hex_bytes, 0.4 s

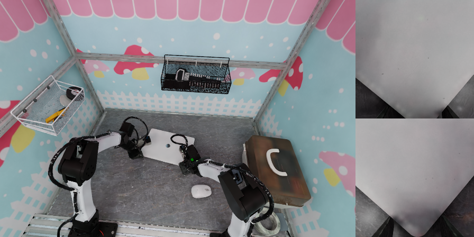R 60 856 412, -20 88 44, 89 -2 45, 55. L -215 859 492, 37 92 15, 42 -2 -91, 55. Camera 874, 1 74 67, 100 -1 0

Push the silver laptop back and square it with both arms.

8C393F89787B81271473789E7EA86F87287273C72F
